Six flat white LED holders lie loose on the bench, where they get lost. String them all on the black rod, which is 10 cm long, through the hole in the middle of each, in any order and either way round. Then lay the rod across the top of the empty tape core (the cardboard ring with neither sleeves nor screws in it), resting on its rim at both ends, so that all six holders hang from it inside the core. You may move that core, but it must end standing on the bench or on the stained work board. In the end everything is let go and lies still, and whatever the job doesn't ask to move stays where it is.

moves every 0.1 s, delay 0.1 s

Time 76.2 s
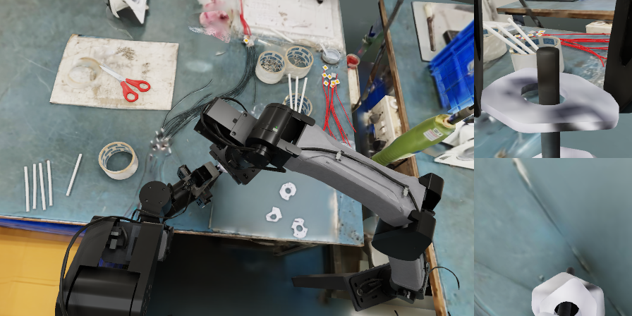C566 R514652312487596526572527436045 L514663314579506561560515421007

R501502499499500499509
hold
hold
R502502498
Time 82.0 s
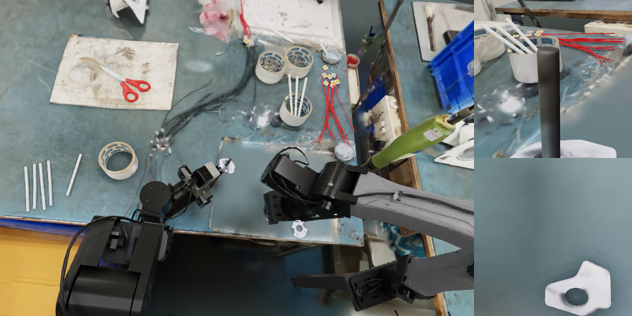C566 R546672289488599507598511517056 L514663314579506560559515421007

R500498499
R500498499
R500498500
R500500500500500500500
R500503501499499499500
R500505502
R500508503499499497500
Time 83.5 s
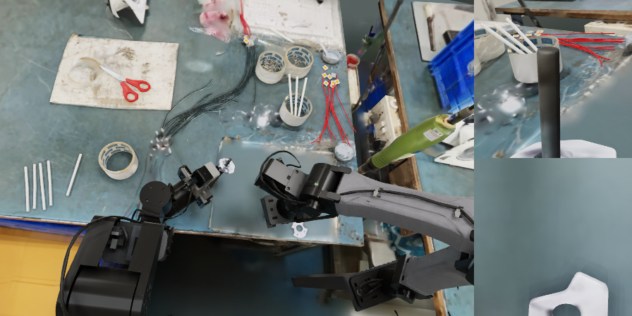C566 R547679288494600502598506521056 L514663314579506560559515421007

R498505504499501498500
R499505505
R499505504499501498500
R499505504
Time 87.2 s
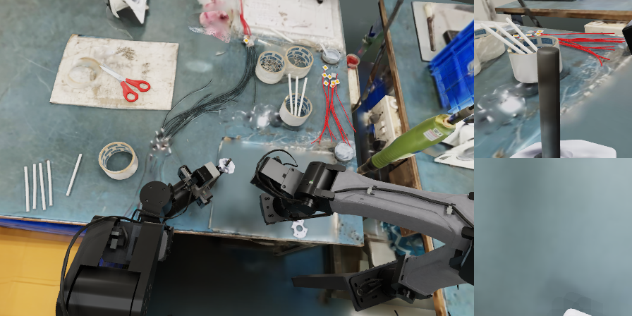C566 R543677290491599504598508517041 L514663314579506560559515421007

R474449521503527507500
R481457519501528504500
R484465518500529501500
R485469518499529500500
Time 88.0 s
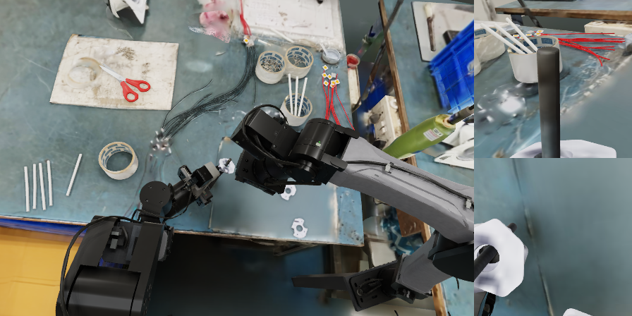C566 R523650304476596517591528470041 L514663314579506560559515421007

R485478517500529504500
R487480517500529504500
R491489514499525502500
R495497511499520500500
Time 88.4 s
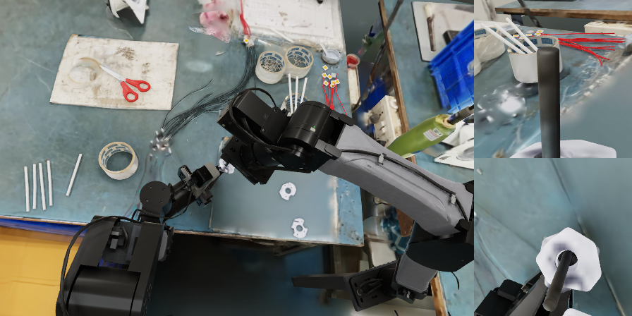C566 R515642309473593523578536449041 L514663314579506560559515421007

R499504507499515497500
R502508505499510496500
R502508504500507496500
R502509503500505495500
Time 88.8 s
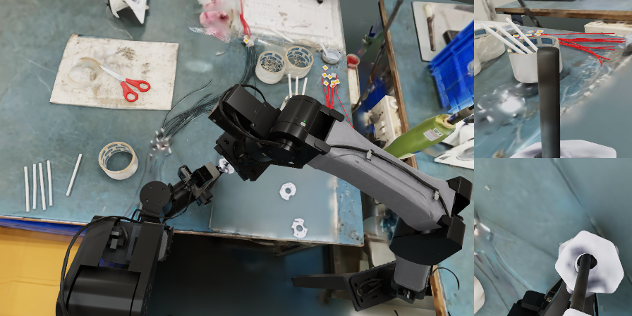C566 R513642311475594524571535439041 L514663314579506560559515421007

R502510503500504495500
R502508503501503495500
R502504503502502496500
R503501503502502497500
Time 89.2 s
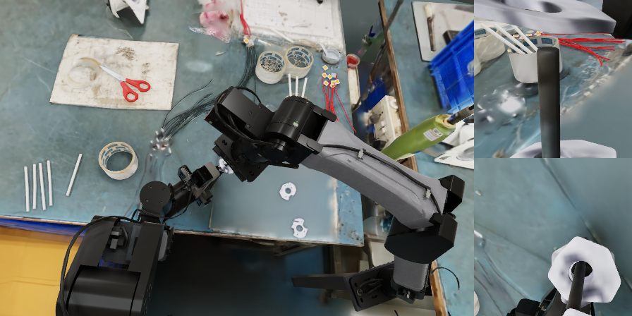C566 R513645311477595523570533437041 L514663314579506560559515421007

R503501503502502497500
R503501503502502497500
R503501503502502497500
R503501503502502497500
R502501502501502497500
R501501502
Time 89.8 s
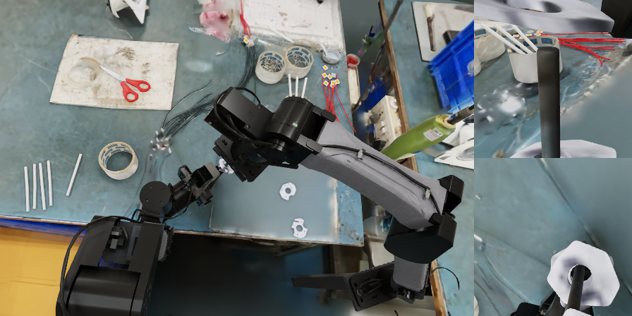C566 R514645311478595524570532437041 L514663314579506560559515421007

hold
hold
hold
hold
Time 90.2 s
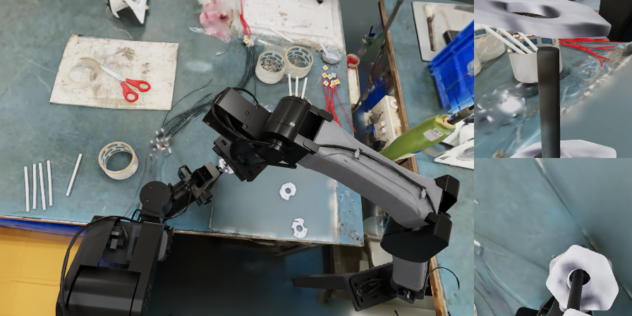C566 R514645311480595524570531436041 L514663314579506560559515421007

hold
hold
hold
R500501500 L500500500498500499494
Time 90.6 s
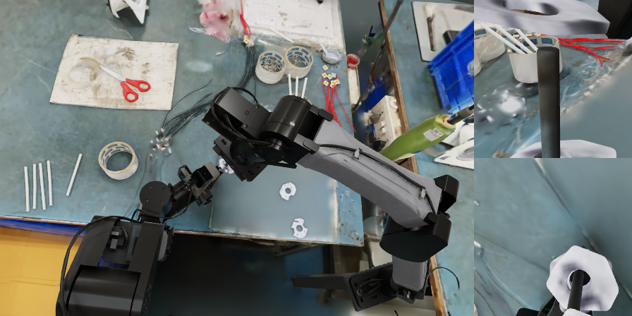C566 R514645312480595524570531436041 L514663314579506560559515421007

R499501500 L500500500497500498494
R499502499 L500500500496500497494
R499503499 L500500500495500496494
R499503499 L500500500496500497494
R499503500
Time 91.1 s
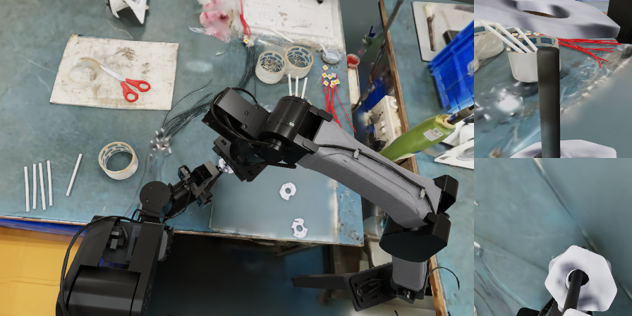C566 R514645311480595524570531436041 L514663314579506560560511421007

R500503500
R499503500
R500503500
R500503500
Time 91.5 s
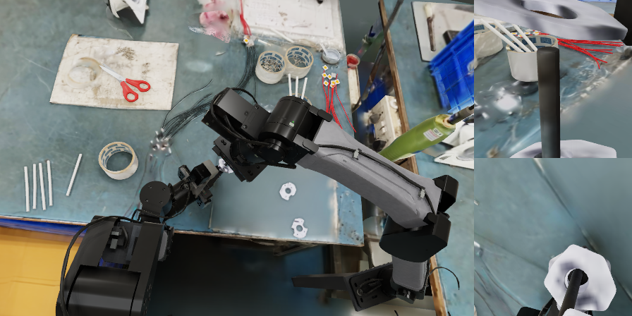C566 R514645311480595524570531436041 L514663314579506560560509420007

R500503500
R500503500
R500503500
R499503500
hold
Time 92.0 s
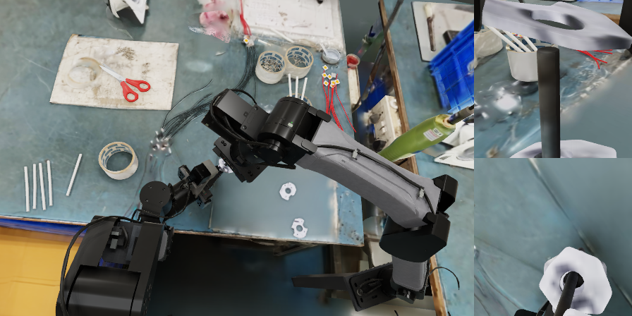C566 R514646311481595524570530436041 L514663314579506560560509420007

R499498501
R498498501
R498498501
R498498501
R498498501
R498498501
R498498501
R499498501
hold
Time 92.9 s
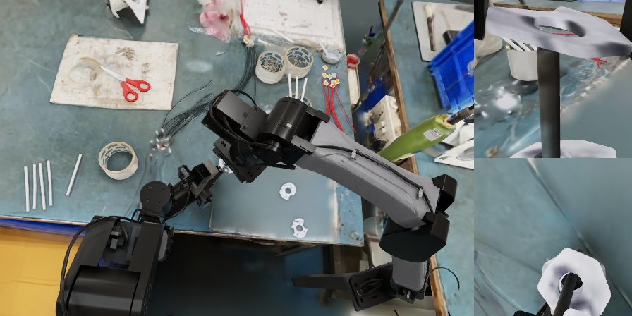C566 R514647311481595524570530436041 L514664314579506560560509420007

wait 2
L500499501502500501494
R500499501 L500499501503500502494
R501500501 L500499500503500502494
L500499500503500502494
R501501501500500499500 L500499500503500502494
R500500501 L500500500503500502494
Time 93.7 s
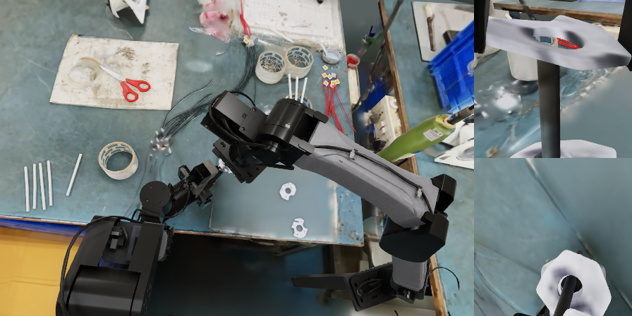C566 R514647311481595524571530436041 L514664314579506560560509420007

R500502501500500499500 L500499500503500502494
R499505501 L500499500503500502494
R499507501499500498500 L500499500503500502494
R499510501499500497500 L500499500503500502494
R499509501499500497500 L500499500502500502494
R498507501
R498503502
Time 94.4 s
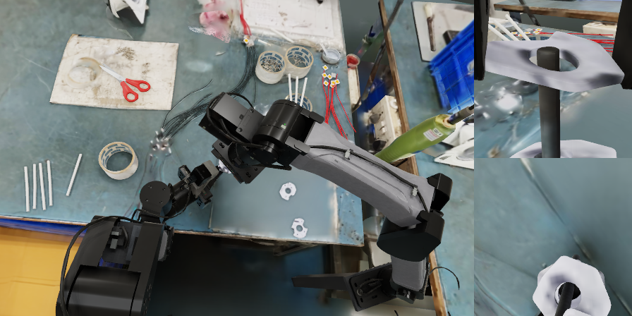C566 R514649311483596523571528435041 L514664314579506560560511420007

R498501501
R498500501
R498500501 L500498500
R498500501 L500497500
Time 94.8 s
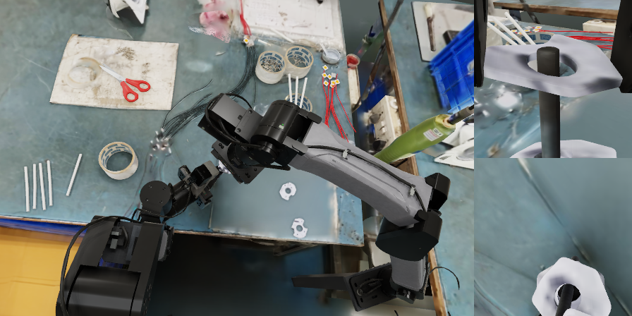C566 R514650311483596523571528435041 L514664314579507560560511420007

R498500501 L500497500
R498500501 L500497500
L499497500
L500497500
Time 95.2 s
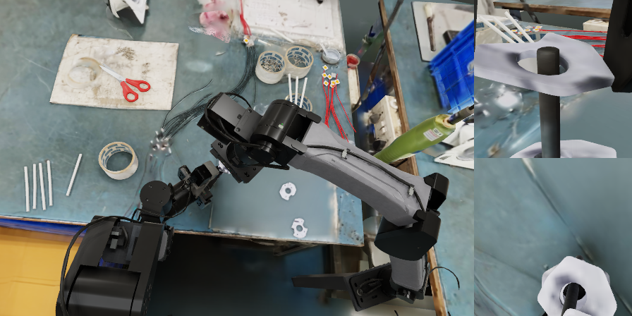C566 R513650312483596524571529436041 L514664314579507560560511421007

L500497500
L500497500
L500497500
L500497500
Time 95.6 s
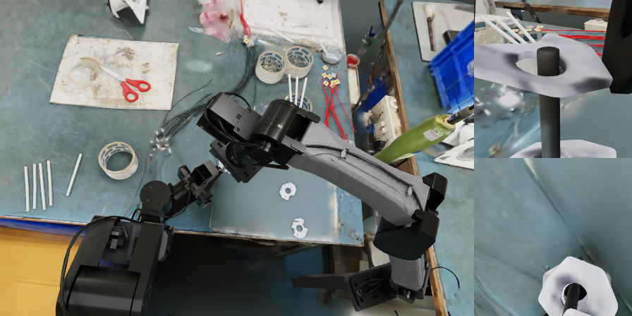C566 R513650312483596524571529436041 L514664314579507561560511421007

L500497500
L500497500
L501497500
L501497500
L500498500
hold
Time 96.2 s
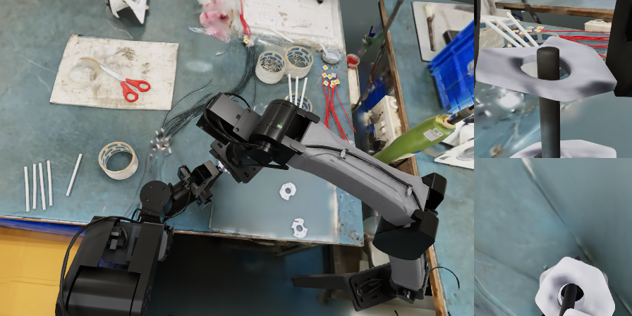C566 R513650312483596523571528436041 L514664314579507561560512421007

hold
R500504501
R500508501499500499500
R499512501498500498500
R499516501498500497500
R499513501498500497514
R500506501499500499514
R500500501500500500509
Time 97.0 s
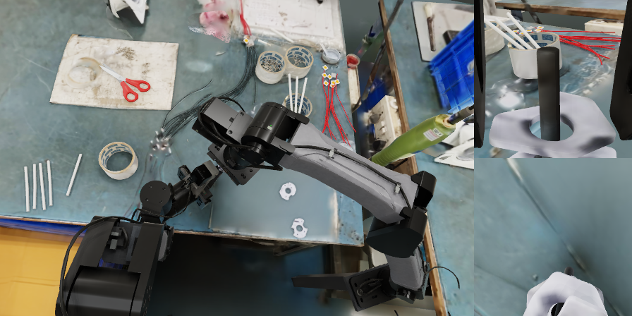C566 R513654312487597522572524435050 L514664314579507561560512421007

R501498500
R501498500
R501498500
R509496510
R517493519
R530492524
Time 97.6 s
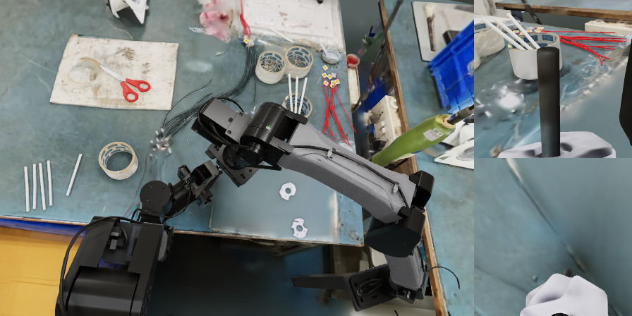C566 R513655312487597522572524435054 L514664314579507561560512421007

R541491526
R542487524501498503500
R538482513503496507500
R534483502504495508500
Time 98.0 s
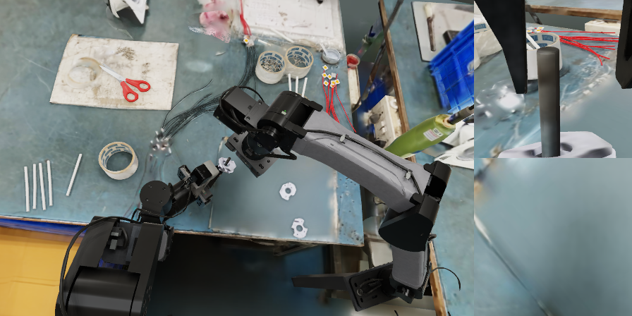C566 R526657319494598519572518433054 L514664314579507561560512421007

R534489495504495508500
R531494494504495508500
R532499494504496508500
R531501495504496508500
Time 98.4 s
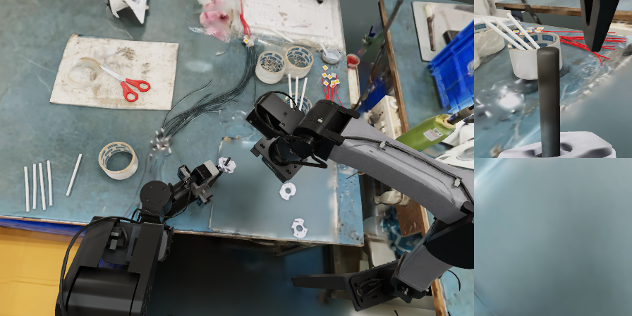C566 R540658315493598519574518435054 L514664314579507561560512421007

R529504494504496508500
R525505494504496508500
R521506494503497507500
R512502498503497507500
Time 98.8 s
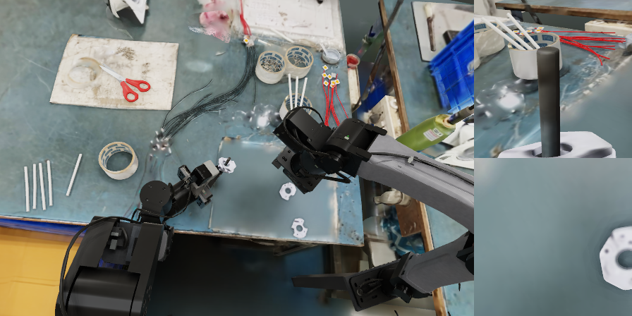C566 R552662311492598519575518437054 L514664314579507561560512421007

R506503501502498506500
R504505502502498505500
R505506501501498504500
R505505500500498504500
